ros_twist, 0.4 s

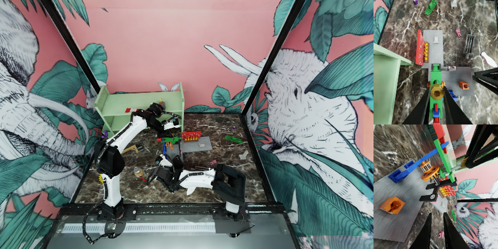R 263 -6 119, 92 -9 -39, 31 -46 83, 19. L 385 32 185, 6 -58 -81, -99 -12 1, 22. Camera -106 -46 891, 63 -2 -77, -1 -100 2

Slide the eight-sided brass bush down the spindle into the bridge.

right_twist: {linear: {x: 0.000, y: 0.000, z: 0.000}, angular: {x: 0.00, y: 0.00, z: 0.00}}
right_gripper: {position: 0.019}
left_twist: {linear: {x: -0.002, y: -0.005, z: -0.012}, angular: {x: 0.06, y: 0.00, z: 0.01}}
left_gripper: {position: 0.019}
